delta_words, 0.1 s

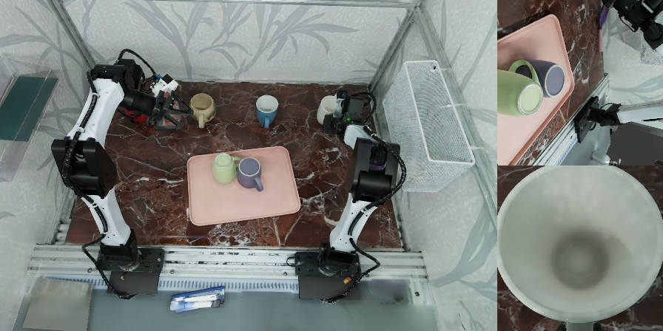R 325 913 659, -2 74 67, 100 5 -2, 13. L -180 722 528, 87 50 -6, 49 -87 -11, 94. Camera 989, 2 89 46, 100 -2 0

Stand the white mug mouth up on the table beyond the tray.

R up 3 away 4 tipaway 1 close 13 L right 0 tipaway 0 open 2
